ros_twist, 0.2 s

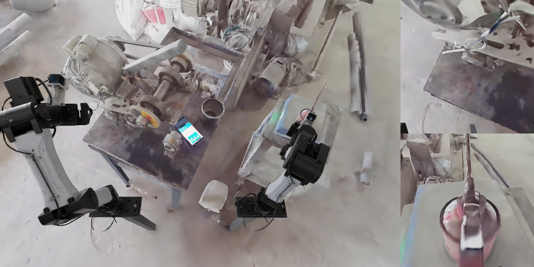R 359 -536 94, 80 -51 -31, -53 -85 3, 42. L 238 368 366, 63 -1 -78, 0 -100 1, 95. Camera -171 -41 978, 48 -1 -88, 0 -100 1

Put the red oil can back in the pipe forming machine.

right_twist: {linear: {x: 0.001, y: 0.000, z: -0.007}, angular: {x: 0.01, y: 0.01, z: -0.01}}
right_gripper: {position: 0.026}
left_twist: {linear: {x: 0.000, y: 0.000, z: 0.000}, angular: {x: 0.00, y: 0.00, z: 0.00}}
left_gripper: {position: 0.095}
